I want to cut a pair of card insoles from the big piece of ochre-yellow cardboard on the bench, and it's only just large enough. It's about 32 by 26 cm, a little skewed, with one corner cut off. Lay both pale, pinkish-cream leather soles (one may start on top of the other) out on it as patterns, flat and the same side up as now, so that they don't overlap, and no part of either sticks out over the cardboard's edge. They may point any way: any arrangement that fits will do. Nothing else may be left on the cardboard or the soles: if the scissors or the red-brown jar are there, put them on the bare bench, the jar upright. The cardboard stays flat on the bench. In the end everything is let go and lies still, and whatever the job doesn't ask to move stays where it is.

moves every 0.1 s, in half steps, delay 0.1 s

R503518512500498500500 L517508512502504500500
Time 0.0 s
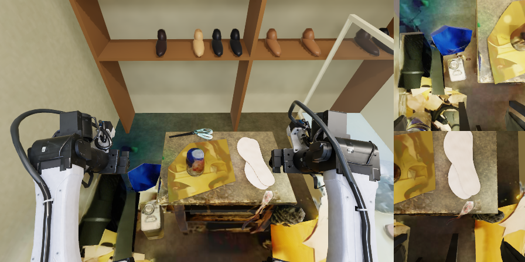C548 R568628330498588547600502500092 L433631332500589545600500499092

R503534526498494500500 L534518521502506500500
R506554541498490500500 L553526533504510500500
R505562549498488500500 L562528538504510498500
R502558540496488500500 L553524533504506498500
R502558540496488502500 L553526535502504498500
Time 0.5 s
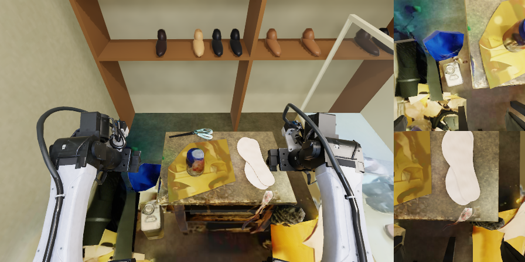C548 R569637336498589546600500503092 L441635337504589546600500491092

R501558546498486502500 L559530538504506498500
R501564548498486502500 L562534540502506498500
R501568548498484502500 L562536540502506500500
R501568548498484502500 L564534543502506500500
R501566546498484502500 L562532540504506500500
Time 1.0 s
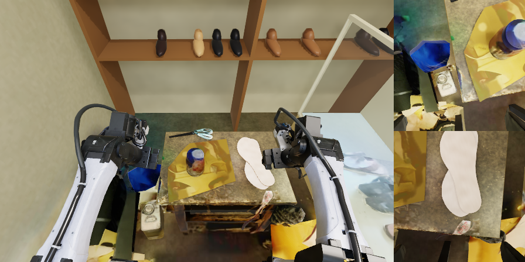C548 R571650347496589545599499511092 L454642346508587548598501483092

R503568549496486502500 L564534541504508498500
R503568549496486502500 L564534541504508498500
R503568549498486502500 L564534539502508498500
R501570546496484504500 L564536539502508498500
R501568548496484504500 L566536541502510498500
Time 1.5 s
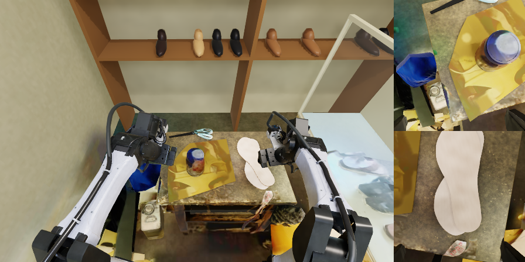C548 R573664357494590542598498518092 L468649355513586550597501474092

R503568549498484502500 L566534539502510500500
R505562551500486502500 L568534541502510500500
R503558551500486502500 L570528545506510499500
R503556549500486502500 L568520547508510497500
R503540549502488502500 L568512545508510497500
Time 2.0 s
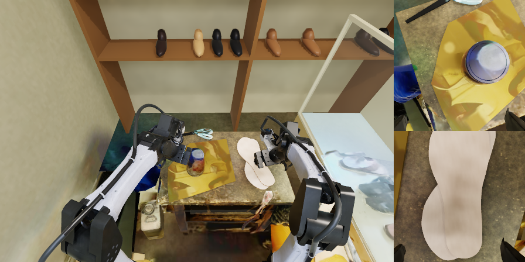C548 R574680366490592537596499526092 L480659362516586548594501466092

R503522547506490501500 L564504545509508495500
R504508543508492501500 L558496542511508495500
R502504538508492503500 L549492537511506495500
R501500532508494503500 L539488528509504495500
R499494526508494503500 L536486526509504495500
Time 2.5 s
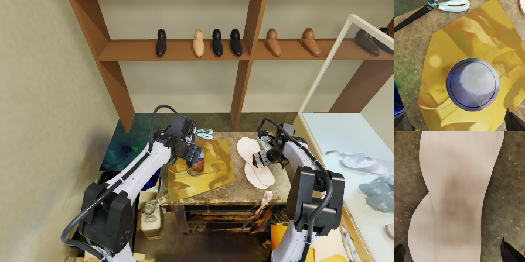C548 R574688371489593535595499531092 L490665368519585548592501460092

R500488522508496503500 L534484525509504495500
R500486520508498503500 L534484525509504495500
R500486520508498503500 L534484523509504495500
R500486520508498503500 L532484523508504497500
R500490516506498503500 L532484523508504497500
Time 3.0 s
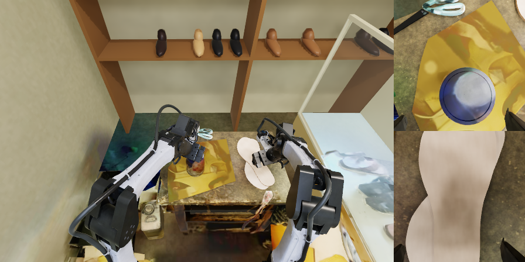C548 R574688372489592537595499532092 L493666371520585548591501459092

R499496508 L532484523509504495500
R502500504 L528484519509504495500
L522480516508504497500
L521478514506504497500
L519478514506502497500
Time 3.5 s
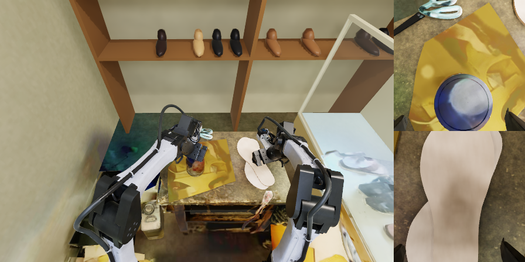C548 R574687374487592538595500533092 L495667372521585549591501458092

L519480512506502497500
L517482510506502497500
L513486507504502496500
L507490507
L505492507
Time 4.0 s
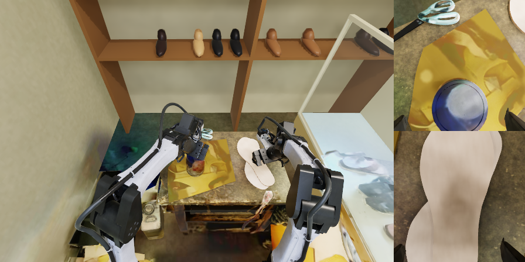C548 R574687374487592538595499533092 L497665373522583550590501457092

L502498504
L502500502
hold
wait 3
R500518498 L500518496
R498538498 L503538494
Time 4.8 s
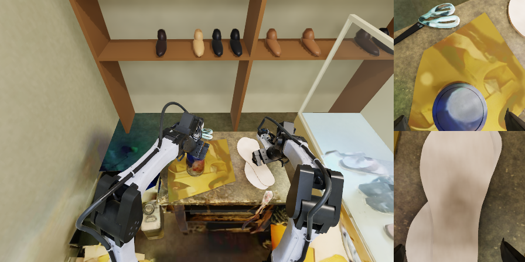C548 R575687374487591539595499533092 L497664374523582552590501457092

R497558490494502501500 L499562486
R494574475488502503500 L494574477491502505500
R492572475488502503500 L492568479491502505500
R494550475490502501500 L492550483494500503500
R494542477490502501500 L492548483492500503500
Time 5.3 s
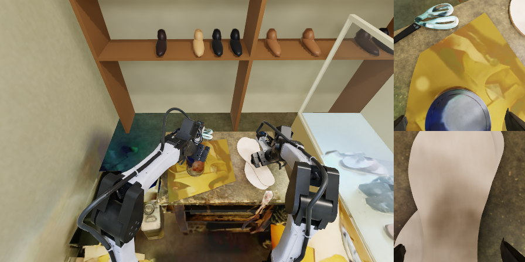C548 R575694376488591541595498533092 L498671375524581554590501457092

R494538479492502501500 L494546483494500503500
R494542479492502501500 L493548485494500503500
R494544477490502501500 L492548483491500505500
R494536477490502501500 L492542483491500505500
R494534477490502501500 L492538483492500503500
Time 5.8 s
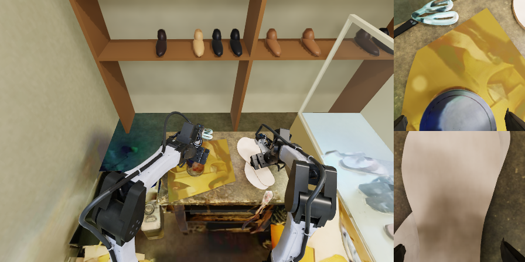C548 R575698376488591540595498533092 L498675375524581554590501457092

R494534477492502501500 L492540483494500503500
R494538477492502501500 L492544483494500503500
R494536475492502501500 L492540483492500503500
R494530475490500501500 L492534483491500505500
R494524477492502501500 L492528483492500503500
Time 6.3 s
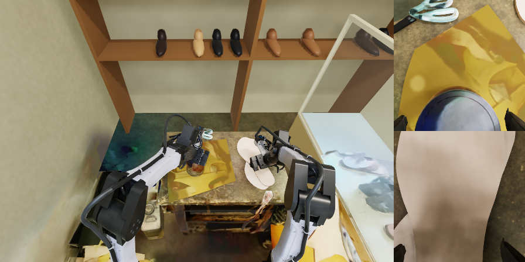C548 R575701376488591541595498533092 L498677375524581554590501457092

R494520479492502501500 L492526483494500503500
R494520477492502501500 L492524483494500503500
R494520477492502501500 L492524483494500503500
R496516481494502499500 L493518487
R497508490 L497510492
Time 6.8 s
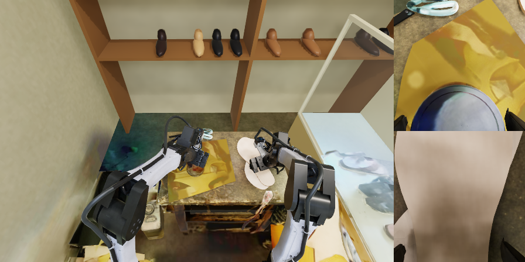C548 R574703374487591538595499533092 L498680374524582552590501457092

R498502496 L498504496
hold
hold
hold
hold
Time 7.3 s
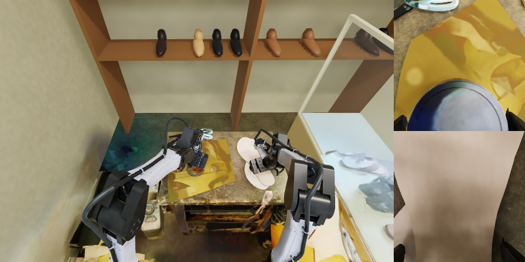C548 R575704373488592537595500531092 L497681373523583551590501457092

R502496500500500500460 L500498500500500500460
R502498500500500500460 L500498500500500500460
R500498502500498500460 L500498500500500500460
R498498500500498500460 L498498500500500500460
R500498502500498500460 L498498500500500500460
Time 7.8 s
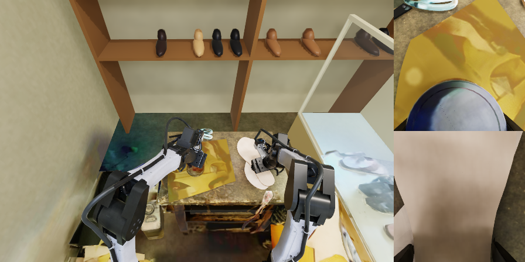C548 R575704373488592537595499531074 L497681373523583551590501457076

R500490500 L498488500
R500480502 L498478500
R500466502 L500460502
R500454504 L500444504
R501434506 L503422508
R503416512508498499490 L507402515511500495490
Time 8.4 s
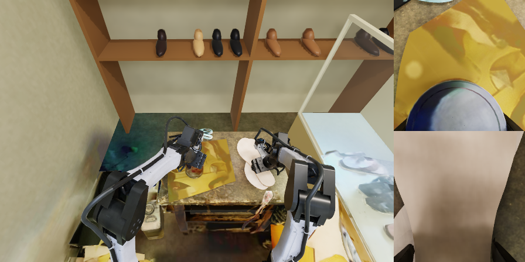C548 R574702371488593534595501531074 L496681370521586546590501456076

R504416520512498497490 L510404525515500493490
R503422526514498497490 L513412529519500490490
R504432524512498497490 L512426525519500492490
R502440520512498497490 L508436521517500492490
R502442520512498497490 L508436521517500492490
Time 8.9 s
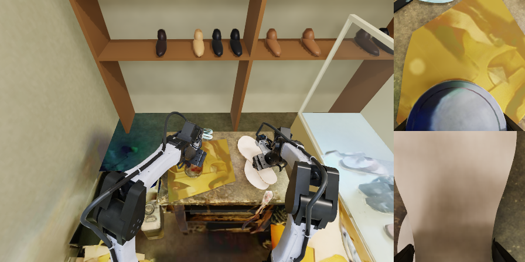C548 R574696371487594532595502531074 L496677370520587545590501456076

R504440519512500497490 L508436521517500492490
R504440520512500497490 L508438519515500491490
R504446520514498497490 L505448515513500493490
R504450519512498497490 L503464508509500495490
R502456516512498497490 L500486504
